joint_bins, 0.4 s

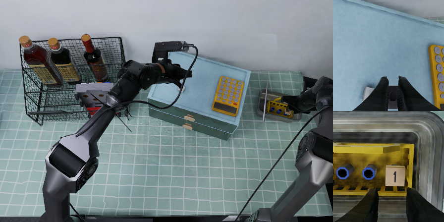R joints -29 122 -97 4 60 -15, 418 -496 76, 15 -1 -99, -25 -97 -3, 24. L joints -34 117 -116 -14 48 -19, 453 -49 265, 49 -51 -71, -30 -86 41, 6. Camera -1 1 937, 43 -1 -90, 0 -100 1

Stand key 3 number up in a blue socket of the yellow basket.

136 115 130 158 130 134 60 135 132 111 100 134 117 5
